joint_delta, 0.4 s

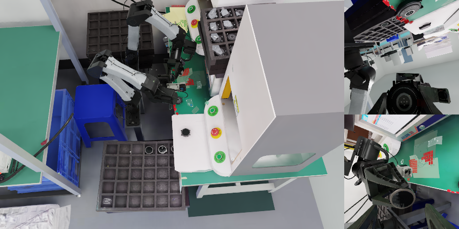R joints -24 57 36 -54 -61 -7, 212 -93 161, 47 75 -47, 10 -57 -81, 66. L joints -11 99 56 -56 72 -61, 222 -49 133, -24 -92 -31, 89 -34 31, 45. Camera 152 -873 1353, 4 44 -90, 100 -8 0

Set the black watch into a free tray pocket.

R502494489496491500501 L496498504511522498494
